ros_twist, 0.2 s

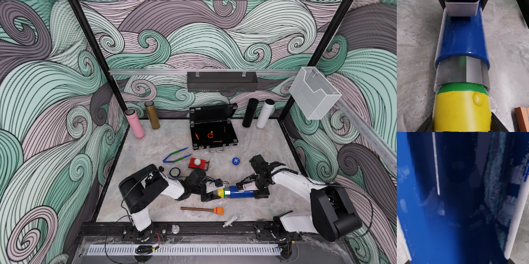R 178 -239 33, 0 2 -100, 100 3 0, 65. L 171 -41 37, 4 -82 -57, -100 -4 0, 50. Camera -131 56 876, 65 0 -76, 0 -100 -1

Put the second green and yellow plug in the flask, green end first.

right_twist: {linear: {x: 0.000, y: 0.000, z: 0.000}, angular: {x: 0.00, y: 0.00, z: 0.00}}
right_gripper: {position: 0.050}
left_twist: {linear: {x: 0.000, y: -0.024, z: -0.002}, angular: {x: 0.01, y: 0.00, z: 0.02}}
left_gripper: {position: 0.039}
